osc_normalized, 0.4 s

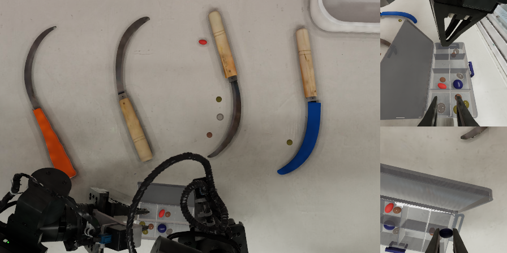R 149 -54 40, 26 3 -96, 18 -98 2, 15. L 156 63 33, -6 -88 -47, -100 8 -3, 24. Camera 277 0 676, 7 -3 -100, 0 -100 4

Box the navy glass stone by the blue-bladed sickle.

[0.001, 0.001, 0.000, -0.007, 0.002, 0.000, 0.79, 0.000, 0.000, 0.000, 0.000, 0.000, 0.000, 0.50]
